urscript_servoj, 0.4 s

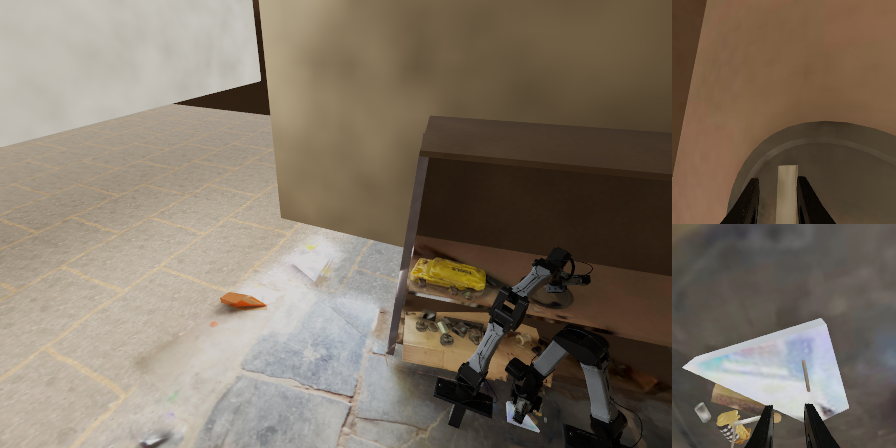R joints 57 120 38 -9 0 -108, 133 -18 52, -1 -2 -100, 26 97 -2, 23. L joints -29 114 121 -49 7 56, 462 -60 472, 59 -47 -66, -80 -19 -57, 28. Camera -866 368 1417, 78 35 -53, 41 -91 0
servoj([0.9876, 2.0996, 0.6689, -0.1579, -0.0013, -1.8881]) # right
rq_move(191) # right
servoj([-0.5059, 1.9841, 2.1068, -0.8553, 0.1293, 0.9838]) # left
rq_move(178) # left

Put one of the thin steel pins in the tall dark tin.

servoj([1.0293, 2.1285, 0.6916, -0.1525, -0.0013, -1.9107]) # right
rq_move(193) # right
servoj([-0.5064, 2.0022, 2.1326, -0.8638, 0.1279, 0.9840]) # left
rq_move(177) # left
